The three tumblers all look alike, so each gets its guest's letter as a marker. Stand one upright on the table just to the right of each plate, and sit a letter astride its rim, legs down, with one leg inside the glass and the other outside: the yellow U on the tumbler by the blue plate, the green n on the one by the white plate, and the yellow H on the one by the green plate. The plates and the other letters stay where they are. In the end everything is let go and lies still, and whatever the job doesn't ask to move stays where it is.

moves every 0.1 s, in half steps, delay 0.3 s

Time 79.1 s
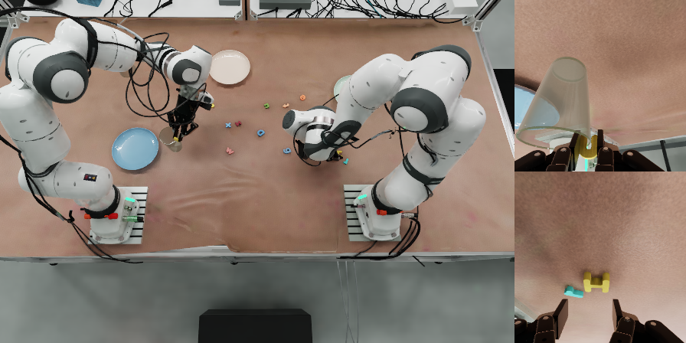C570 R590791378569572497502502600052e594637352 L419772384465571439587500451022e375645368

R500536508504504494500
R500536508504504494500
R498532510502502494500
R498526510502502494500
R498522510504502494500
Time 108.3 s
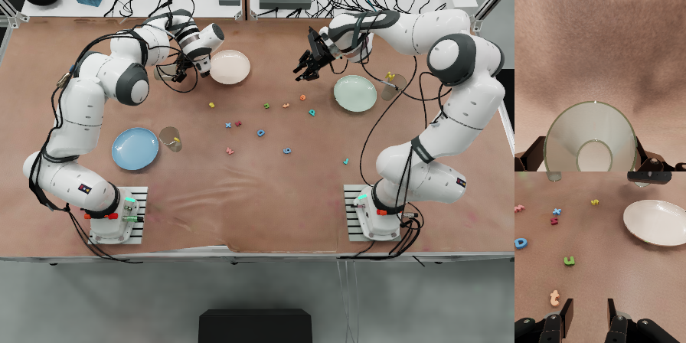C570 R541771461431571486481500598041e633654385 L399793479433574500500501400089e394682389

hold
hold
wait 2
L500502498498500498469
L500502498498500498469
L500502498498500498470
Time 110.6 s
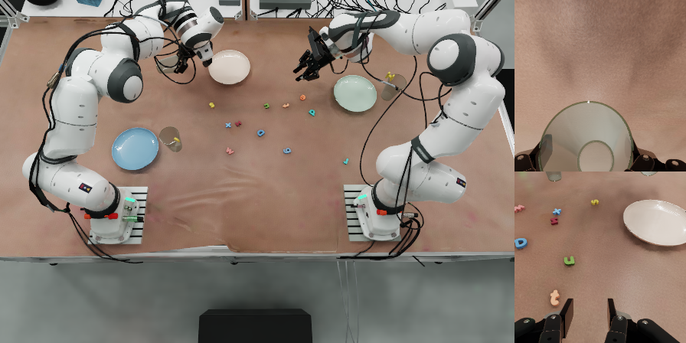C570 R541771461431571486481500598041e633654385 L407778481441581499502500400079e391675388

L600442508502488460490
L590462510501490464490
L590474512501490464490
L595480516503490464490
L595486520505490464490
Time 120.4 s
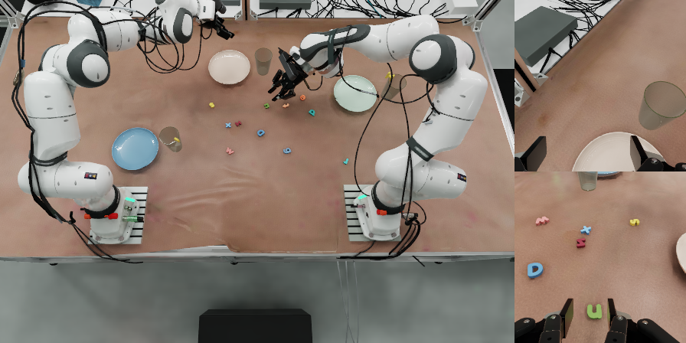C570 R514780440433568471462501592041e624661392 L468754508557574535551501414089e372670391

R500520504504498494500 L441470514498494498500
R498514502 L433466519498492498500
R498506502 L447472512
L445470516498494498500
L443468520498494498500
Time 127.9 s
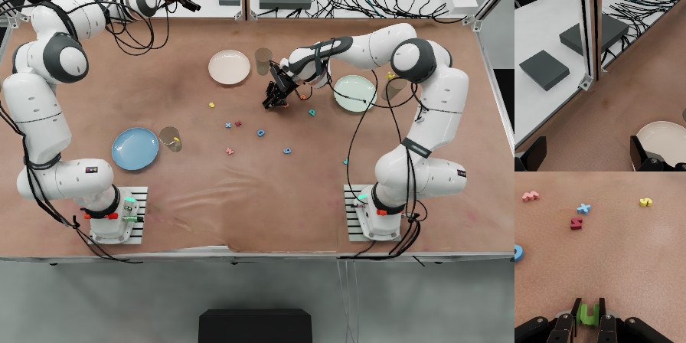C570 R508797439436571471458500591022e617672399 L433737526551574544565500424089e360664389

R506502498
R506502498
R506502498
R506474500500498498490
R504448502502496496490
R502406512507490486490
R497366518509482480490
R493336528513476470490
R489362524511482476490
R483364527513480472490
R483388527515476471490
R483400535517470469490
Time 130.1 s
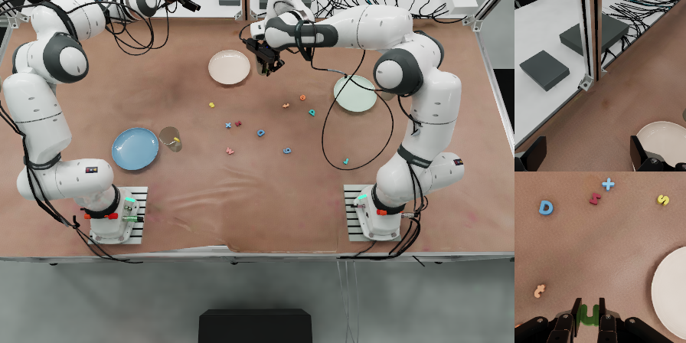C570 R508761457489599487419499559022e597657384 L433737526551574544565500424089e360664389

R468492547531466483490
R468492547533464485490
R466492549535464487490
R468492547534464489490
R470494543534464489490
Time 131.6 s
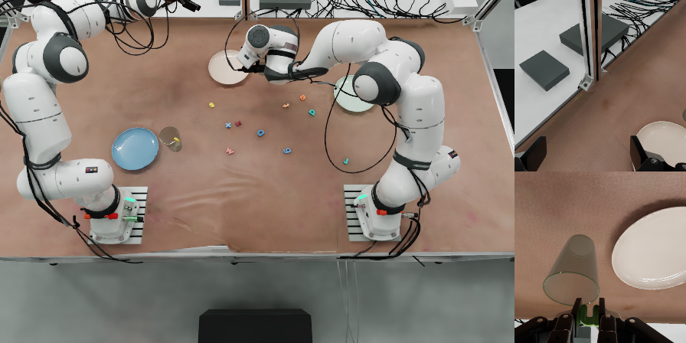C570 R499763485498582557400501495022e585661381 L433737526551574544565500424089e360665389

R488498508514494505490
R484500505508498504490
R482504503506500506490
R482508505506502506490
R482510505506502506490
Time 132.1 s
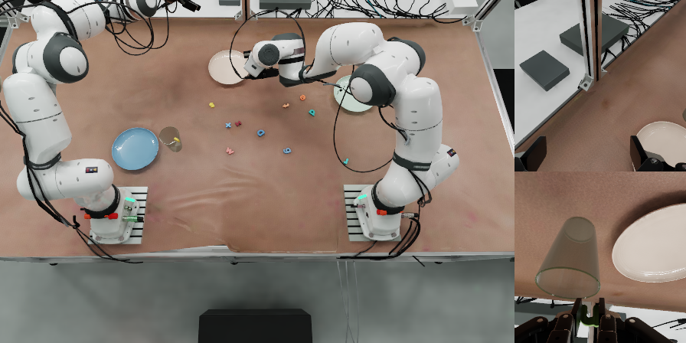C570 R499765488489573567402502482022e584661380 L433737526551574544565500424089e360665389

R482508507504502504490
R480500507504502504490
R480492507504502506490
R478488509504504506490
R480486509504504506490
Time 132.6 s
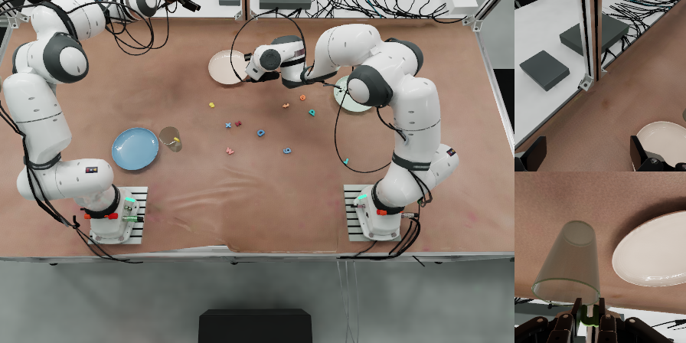C570 R499768488488572568402502480022e583662381 L433737526551574544565500424089e360665389

R480486509504504506490
R482488509504504504490
R488492510
R494498508
R500502506
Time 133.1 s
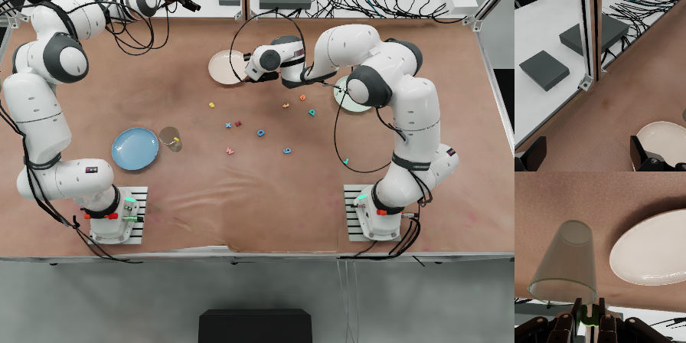C570 R498768488487572569402501481022e583662381 L433737526551574544565500424089e360665389

R502504504
hold
hold
hold
hold
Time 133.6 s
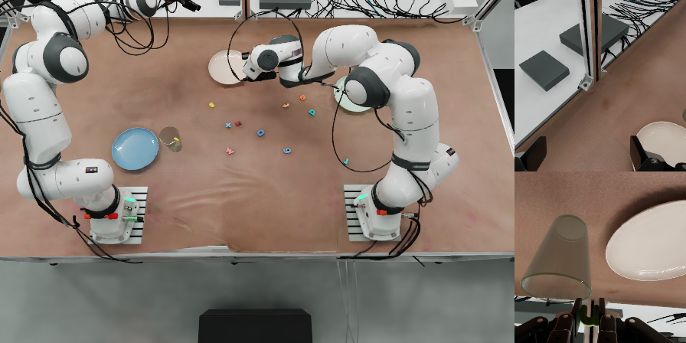C570 R496767489487571570402500482022e582663381 L433737526551574544565500424089e360665389

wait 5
R504500496
R506504494
R506510494
R506516494
R506520494
R506524494
R504524494
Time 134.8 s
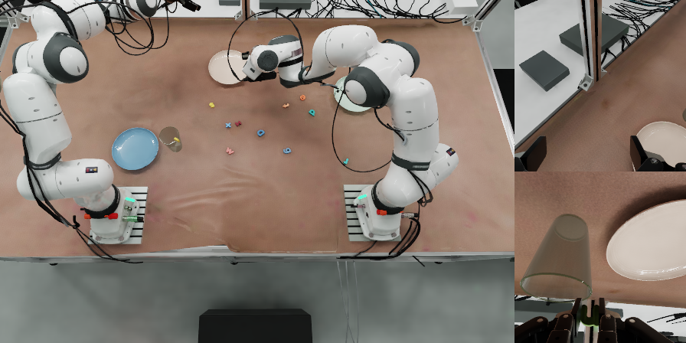C570 R496767489487570570402500482022e582664381 L433737526551574544565500424089e360665389

R504524496
R502520496
R502520498
R500518498
R500516500
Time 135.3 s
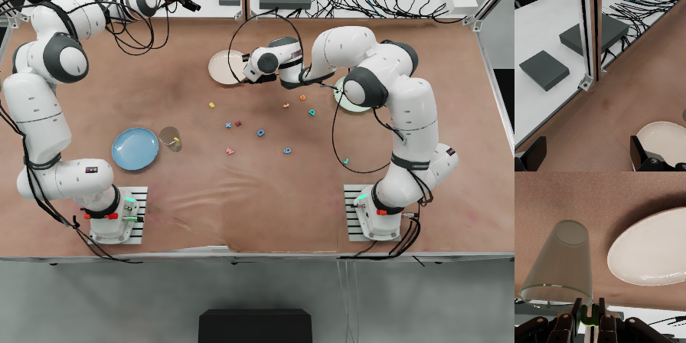C570 R497770489488570570402501482022e581665381 L433737526551574544565500424089e360665389

R500514500
R500510500
R498508502
R498506502
R498506502
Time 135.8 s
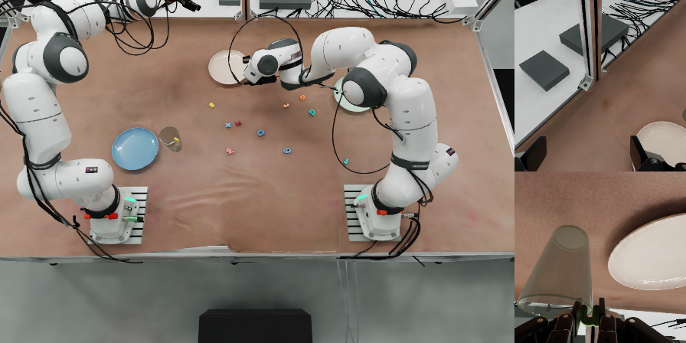C570 R497772488488571570402501482022e581665382 L433737526551574544565500424089e360665389

R498506502
R498504502
R496502500
hold
hold
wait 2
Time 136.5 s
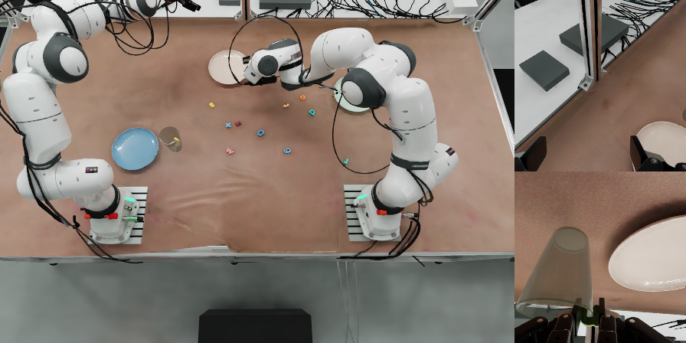C570 R497773488488571570402501482022e581666382 L433737526551574544565500424089e360665389

hold
R500500500500500500529
R500500500500500500529
R500500500500500500529
R500500500500500500518
R500500500500500500506
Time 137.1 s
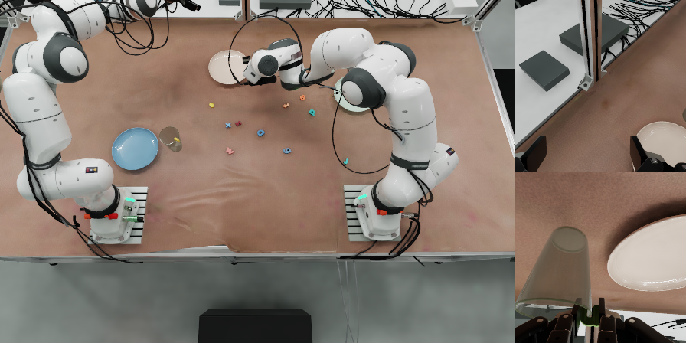C570 R497773488487571570402500482027e581666382 L433737526551574544565500424089e360665389

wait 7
R502474490
R505448480
R507408466
R514372453
R522348441
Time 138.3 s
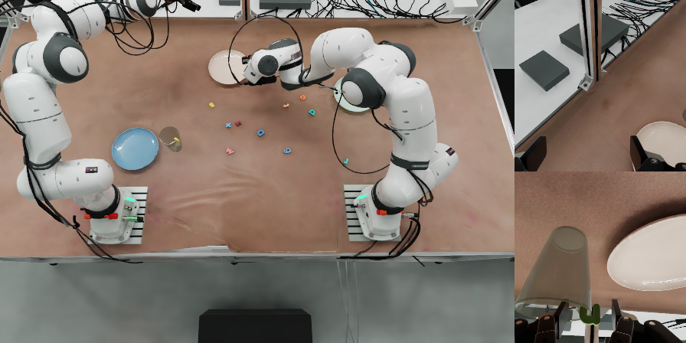C570 R497773489487570570402500482050e581665381 L433737526551574544565500424089e360665389

R535338433494500494500
R540384442492500492500
R542436452492500492500
R539484464492502492500
R533512471490502492500
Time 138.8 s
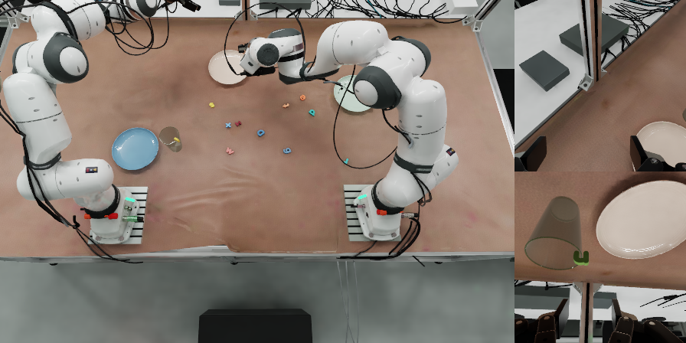C570 R494750485484568572402497481050e585656375 L433737526551574544565500424089e360665389

R527516477490502494500
R523510481492502494500
R519502485494500494500
R514494489
R510490490
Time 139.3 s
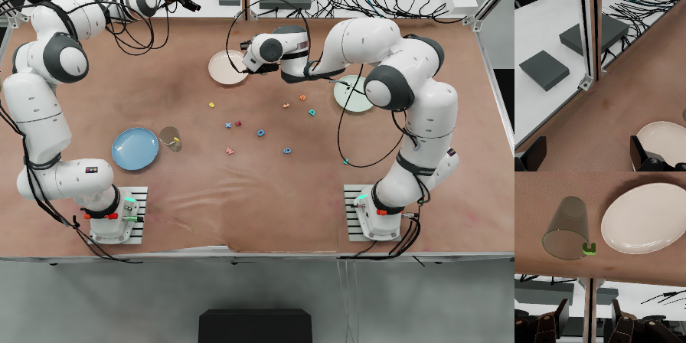C570 R497745482486569571402498482050e589650371 L433737526551574544565500424089e360665389

R506490494
R502496496
hold
R498504502
R498504504
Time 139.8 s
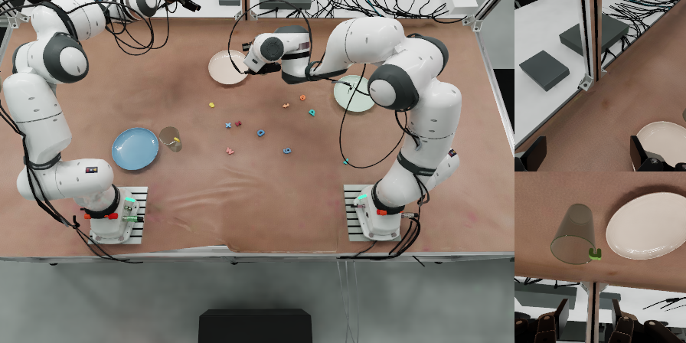C570 R499745480487571569402500481050e590649371 L433737526551574544565500424089e360665389

R496502504
R496502504
R496502504
R496502504
R496502504
R496502504
R496502504
R496502504
R496502504
R496502504
R496502504
R496502504
R496502504
R496502504
R498500502
hold
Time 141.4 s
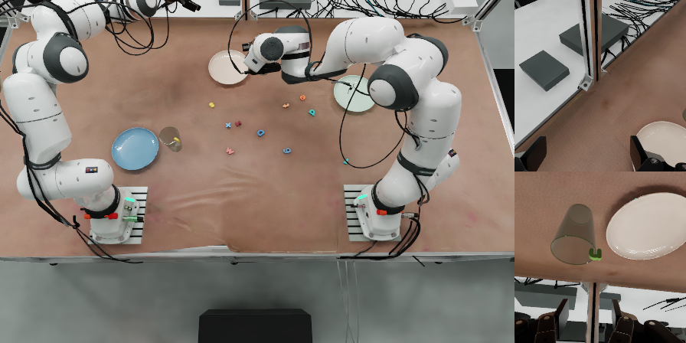C570 R499745480487571569402501482050e590649371 L433737526551574544565500424089e360665389

done
